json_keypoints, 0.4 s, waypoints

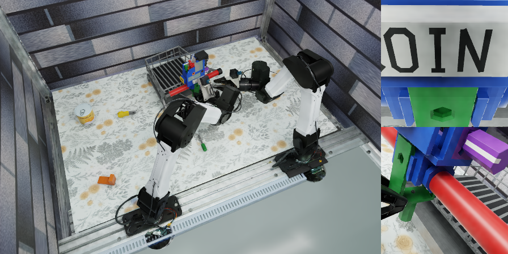R 386 -114 123, 51 86 -11, 83 -45 34, 24. L 373 -23 114, 95 18 -26, 18 -98 1, 24. Camera -344 303 955, 55 -22 -81, -38 -92 0
{"right": {"points": [324.9, -216.5, 135.9, 367.4, -104.1, 115.2, 403.7, -123.6, 130.0]}, "left": {"points": [259.0, -43.7, 145.4, 376.9, -44.0, 114.2, 368.8, -1.1, 113.8]}}

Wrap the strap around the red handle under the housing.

{"right": {"points": [324.0, -218.8, 138.2, 365.1, -105.6, 116.9, 404.5, -126.9, 132.8]}, "left": {"points": [258.5, -43.1, 144.2, 375.3, -38.6, 112.2, 369.2, -5.6, 112.1]}}
